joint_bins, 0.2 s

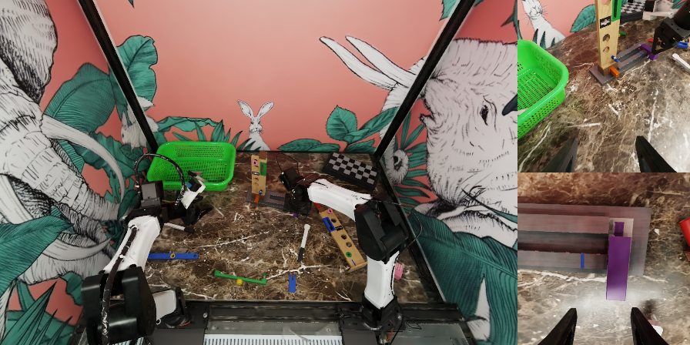R joints 34 113 83 -47 8 44, 364 -95 65, 25 0 -97, -19 -98 -5, 50. L joints 13 71 45 -26 49 45, 314 243 181, 54 -66 -52, -77 -64 0, 55. Camera -122 54 879, 64 0 -77, 1 -100 1

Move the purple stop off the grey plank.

128 129 126 131 130 129 135 128 128 128 127 128 128 153
